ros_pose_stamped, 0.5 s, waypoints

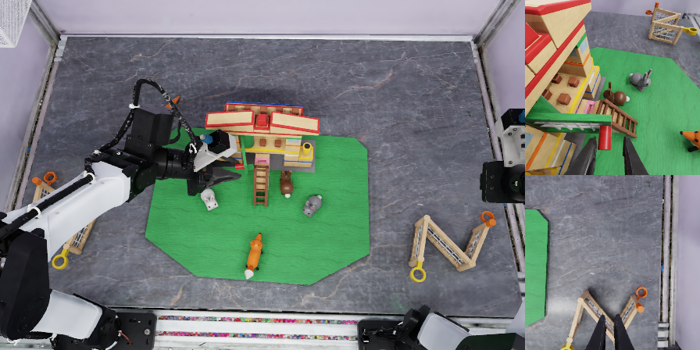R 268 -410 197, 41 0 -91, 1 -100 0, 9. L 309 52 126, 14 -85 -50, -98 -17 3, 25. Camera -1 -28 863, 38 3 -93, 3 -100 -2
right_pose: {position: {x: 0.2678, y: -0.4102, z: 0.1973}, orientation: {x: 0.978, y: 0.003, z: 0.208, w: 0.001}}
right_gripper: {position: 0.0089}
left_pose: {position: {x: 0.3089, y: 0.0524, z: 0.1261}, orientation: {x: 0.668, y: -0.552, z: 0.375, w: 0.330}}
left_gripper: {position: 0.0248}

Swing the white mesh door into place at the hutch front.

right_pose: {position: {x: 0.2678, y: -0.4101, z: 0.1973}, orientation: {x: 0.978, y: 0.003, z: 0.208, w: 0.001}}
right_gripper: {position: 0.0088}
left_pose: {position: {x: 0.3120, y: 0.0514, z: 0.1297}, orientation: {x: 0.662, y: -0.557, z: 0.381, w: 0.328}}
left_gripper: {position: 0.0260}
